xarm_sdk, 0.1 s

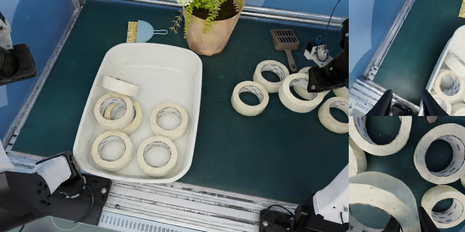R 391 -326 111, 16 5 -99, 41 -91 2, 22. L 189 420 262, 43 23 -87, 49 -87 1, 42. Camera -117 -1 746, 47 9 -88, 19 -98 0
right.set_servo_cartesian([390.6, -325.8, 111.5, 178.7, -9.4, 24.4])
right.set_gripper_position(197)
left.set_servo_cartesian([188.8, 420.1, 261.6, 179.4, -29.2, 29.3])
left.set_gripper_position(380)

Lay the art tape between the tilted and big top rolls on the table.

right.set_servo_cartesian([393.8, -331.5, 83.6, 180.8, -8.6, 24.2])
right.set_gripper_position(0)
left.set_servo_cartesian([188.8, 420.0, 261.5, 179.3, -29.2, 29.3])
left.set_gripper_position(379)
